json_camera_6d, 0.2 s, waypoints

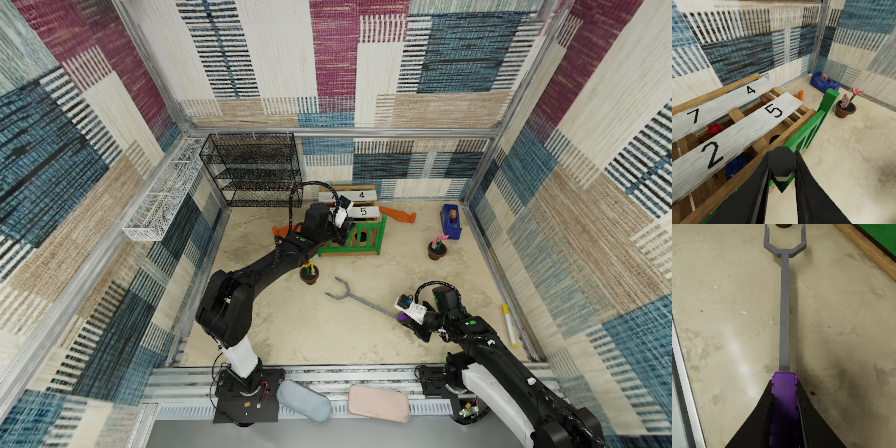R 223 311 832, -57 23 79, 48 -69 55, 21. L 46 -4 872, 65 -25 72, 72 53 -46, 22. Camera 897, -2 -64 -77
{"right": {"position": [0.223, 0.311, 0.832], "rotation": [-0.668, -0.690, -0.280, 0.481, -0.686, 0.546], "gripper": 0.021}, "left": {"position": [0.046, -0.004, 0.872], "rotation": [0.263, -0.811, -0.523, 0.717, 0.527, -0.457], "gripper": 0.022}}

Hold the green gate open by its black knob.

{"right": {"position": [0.216, 0.309, 0.826], "rotation": [-0.593, -0.773, -0.226, 0.617, -0.617, 0.489], "gripper": 0.000}, "left": {"position": [0.043, -0.037, 0.824], "rotation": [0.224, -0.806, -0.549, 0.718, 0.517, -0.466], "gripper": 0.000}}
